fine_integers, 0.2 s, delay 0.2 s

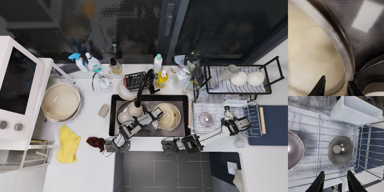R 171 -578 415, 35 -38 -86, 4 -91 42, 39. L 221 -78 134, 8 -23 -97, -31 92 -25, 36. Camera 3 7 1533, 29 1 -96, 1 -100 -1
17058,-57781,41498,26790,1574,4748,3934,22052,-7751,13406,-5010,30329,-3820,3612

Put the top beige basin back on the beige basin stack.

17061,-57789,41518,26774,1568,4755,3989,21643,-6892,13404,-5023,30362,-3709,0
